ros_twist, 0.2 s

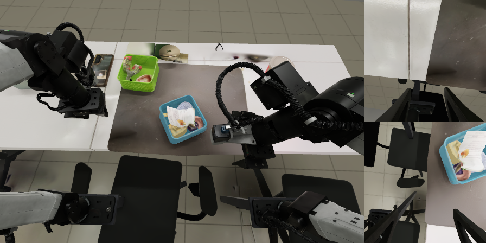R 170 -129 137, -4 40 -92, 100 9 0, 92. L 268 278 108, -1 0 -100, 14 -99 -1, 55. Camera 59 8 546, 40 0 -92, 2 -100 1

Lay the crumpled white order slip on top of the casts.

right_twist: {linear: {x: 0.000, y: 0.000, z: 0.000}, angular: {x: 0.01, y: 0.02, z: -0.01}}
right_gripper: {position: 0.092}
left_twist: {linear: {x: 0.000, y: 0.000, z: 0.000}, angular: {x: 0.00, y: 0.00, z: 0.00}}
left_gripper: {position: 0.054}
